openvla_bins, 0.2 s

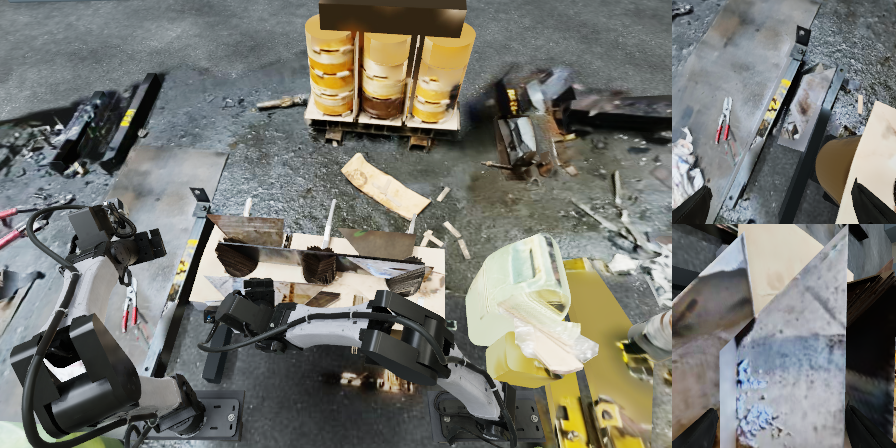R -194 176 899, -35 -19 92, 4 -98 -19, 84. L -461 53 886, -17 -7 98, 95 -27 15, 91. Camera 889, -3 -55 -83

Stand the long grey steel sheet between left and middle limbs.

127 110 122 164 127 133 204 128 128 128 128 128 128 255
